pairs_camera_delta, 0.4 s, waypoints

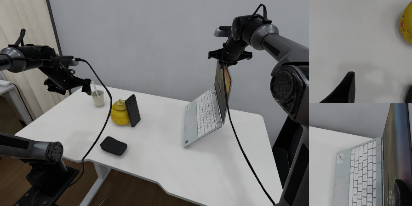R 272 -151 661, 11 25 96, 99 6 -12, 7. L -313 -46 673, 2 40 92, 100 1 -3, 99. Camera 620, 0 -82 -58

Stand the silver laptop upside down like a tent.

R: position x=+49 y=-74 z=-56 rotation rx=+4.2 ry=+6.6 rz=-14.4 grip=-7 | L: position x=+0 y=+0 z=+0 rotation rx=+0.0 ry=+0.1 rz=+0.1 grip=+1
